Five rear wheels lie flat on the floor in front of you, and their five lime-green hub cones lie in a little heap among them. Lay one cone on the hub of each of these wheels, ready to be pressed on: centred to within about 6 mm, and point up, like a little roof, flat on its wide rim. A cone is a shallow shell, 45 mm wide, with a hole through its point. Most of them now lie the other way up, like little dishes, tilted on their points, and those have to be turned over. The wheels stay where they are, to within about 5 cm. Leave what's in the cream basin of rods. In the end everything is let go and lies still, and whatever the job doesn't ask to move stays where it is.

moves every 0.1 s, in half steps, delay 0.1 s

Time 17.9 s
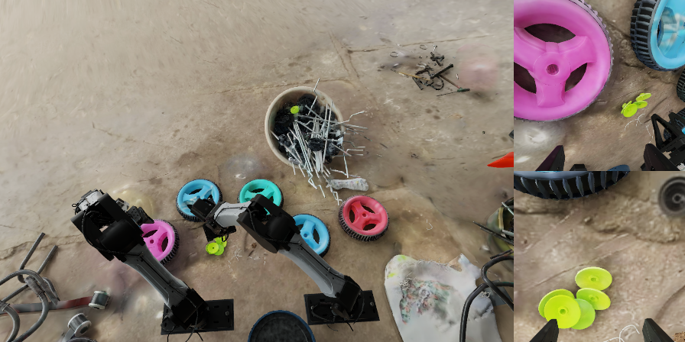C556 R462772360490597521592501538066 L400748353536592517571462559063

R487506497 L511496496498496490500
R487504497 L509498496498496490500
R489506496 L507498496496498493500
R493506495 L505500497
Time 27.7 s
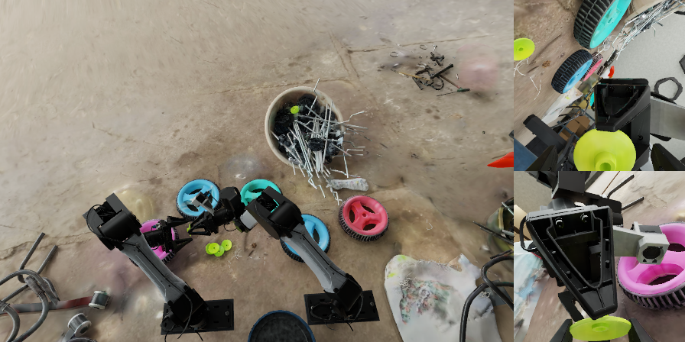C556 R438747351407516467485566573044 L440748352588529538497425566074

L502500500500500498464
L502500498500500498481
L500500500500500498495
L502500500500500498495
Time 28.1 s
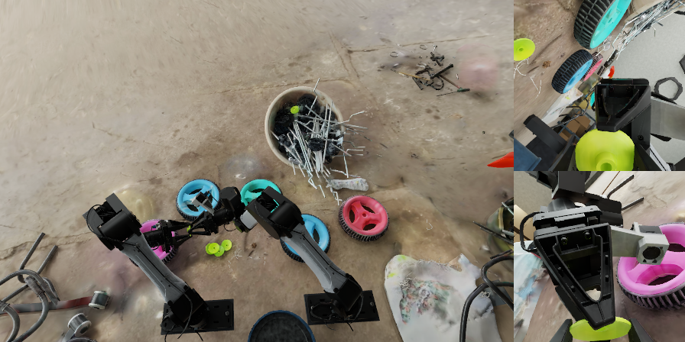C556 R438747351407516467485566573044 L440749352588529538497425566044

L502498500500500498495
L502498500500500498505
hold
R500500498498500500527
R500500498498500500527
R500500500498500500516
R502500500
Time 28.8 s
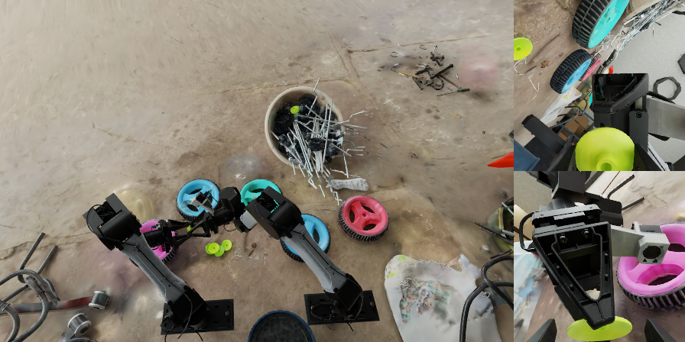C556 R438747351407516466485566573069 L440748353588528538496424565044

R521506504502502498500 L481502496
R542512506503504495500 L462502493
R560532506516512476500 L437510490498504521500
R567538509532520457500 L419520482493508538500
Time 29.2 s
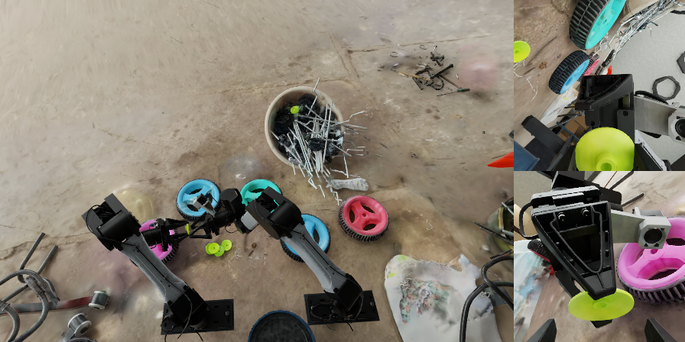C556 R442752349408521467489568573069 L435747354587529540497423564044

R556530515551516441500 L414530479488512562500
R542524518563508430500 L406532489488514584500
R537540511565494419500 L399536496489514598500
R539562492561482408500 L398544498488512602500
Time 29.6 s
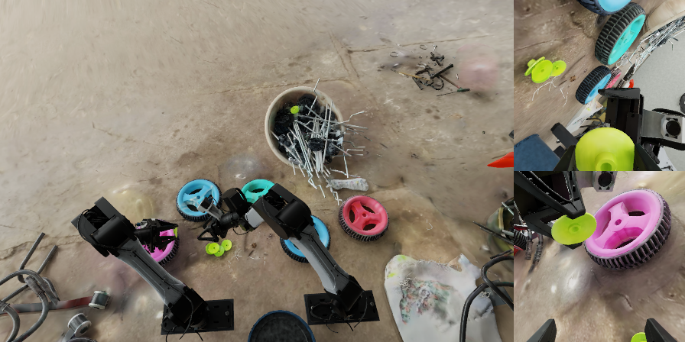C556 R447755351416552483512547587069 L424749351576555534522428566044

R542572487555470401500 L396560499486510603500
R551566488551462400500 L394564501487508605500
R557564490546456403500 L392562510489508606500
R571580486537452401500 L383554516493506607500
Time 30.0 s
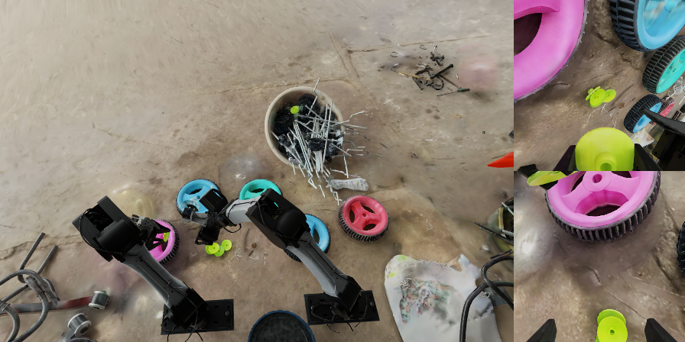C556 R443759352445583494510513599069 L415757348549584524554450567044

R585590477525454403500 L380548522496504603500
R587580474517456411500 L381542526500502598500
R581558477510462427500 L389534529503500587500
R570538484506468440500 L398526531506500580500
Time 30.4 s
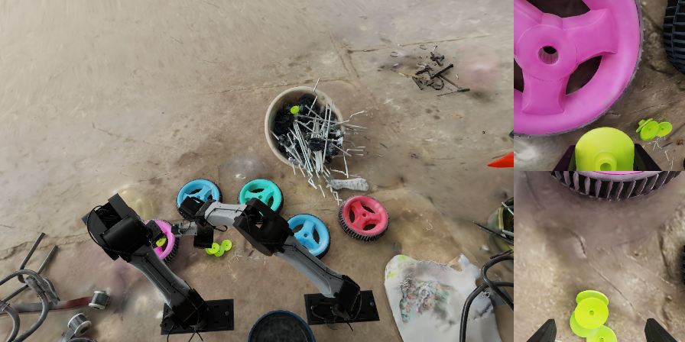C556 R447771350479598499491499600069 L407767347516597516573477565044

R561524488503476453500 L409512533508498568500
R554518487501480463500 L421506532510496557500
R548514486498486472500 L433496532511494543500
R542510485496492478500 L446494527511494533500
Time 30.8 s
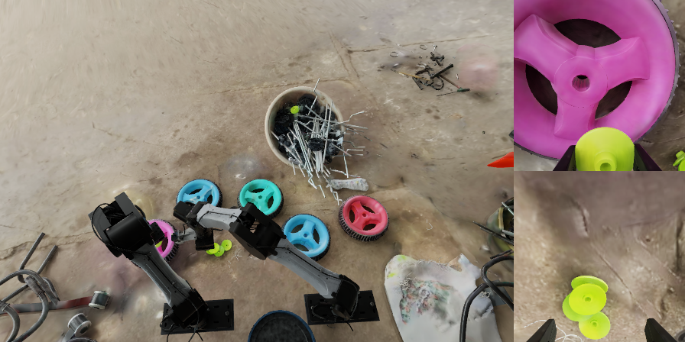C556 R450773350493600502481497598069 L401770348497599516578493563044

R533508489494494483500 L454490524509494525500
R529506490495496487500 L461492520508494521500
R526506489495496487500 L465492517506494519500
R528508488495496487500 L467492517506494517500
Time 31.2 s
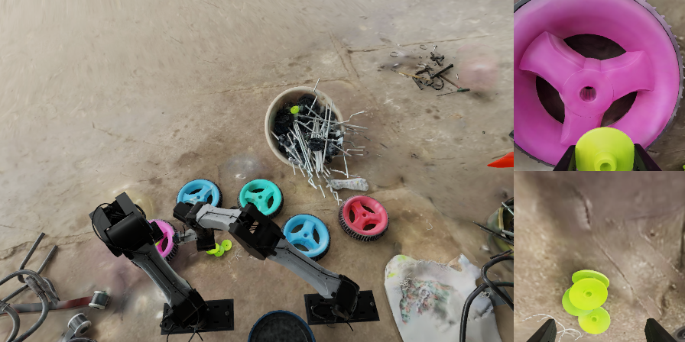C556 R451773350496600502480497598069 L399770349493598517578495563044

R524506489496498489500 L471492516507494515500
R517506492496498493500 L478492515506496511500
R507502496 L486494511506498507500
L491496508
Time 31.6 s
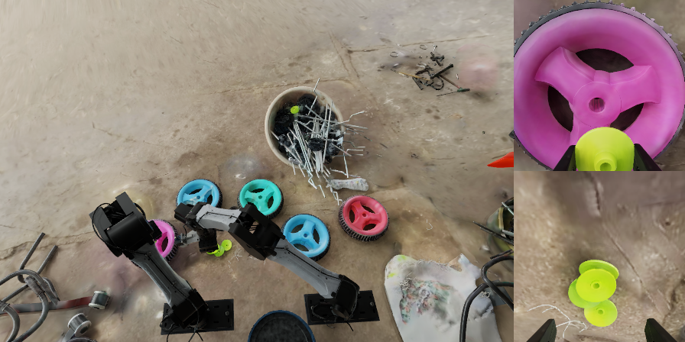C556 R454774349501600500479500598069 L396769350487597518576498565044

L497496505
hold
R496498501
hold
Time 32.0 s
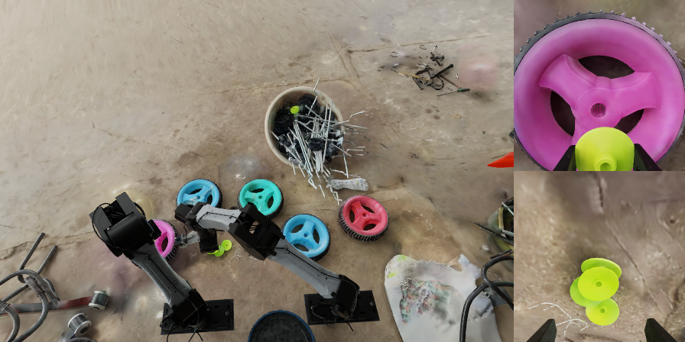C556 R454774348501600500478500598069 L395769351486597519576498565044

R499504494494510501500 L490508510502500502500
R502508487490520500500 L478518521505500503500
R500516490486532503500 L474534524505500503500
R500522492486542503500 L472550522
R496528499487550505500 L482554512
R489530506489552508500 L487548507
